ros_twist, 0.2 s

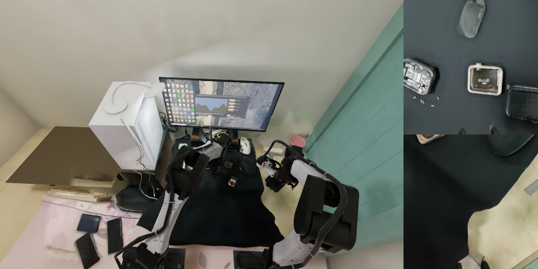R 312 -261 154, 20 16 -97, 63 -77 0, 12. L 448 16 77, 26 22 -94, 12 -97 -19, 15. Camera -41 24 930, 63 3 -78, 3 -100 -1

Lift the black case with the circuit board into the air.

right_twist: {linear: {x: 0.000, y: 0.000, z: 0.000}, angular: {x: 0.00, y: 0.00, z: 0.00}}
right_gripper: {position: 0.011}
left_twist: {linear: {x: -0.011, y: 0.053, z: -0.006}, angular: {x: -0.12, y: -0.04, z: 0.70}}
left_gripper: {position: 0.015}
